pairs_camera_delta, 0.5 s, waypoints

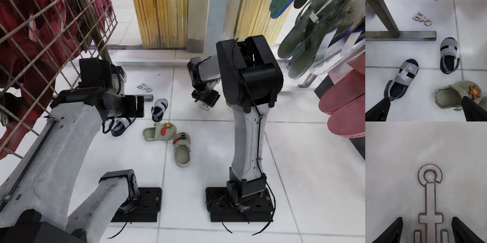R 121 -99 764, 30 23 93, 79 48 -38, 64. L -187 -48 548, 1 -6 100, 100 0 -1, 95. Camera 561, -1 -61 -79

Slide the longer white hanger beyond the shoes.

R: position x=-1 y=+9 z=+1 rotation rx=-1.8 ry=-0.4 rz=-0.2 grip=-40 | L: rotation rx=-0.2 ry=-0.2 rz=-0.2
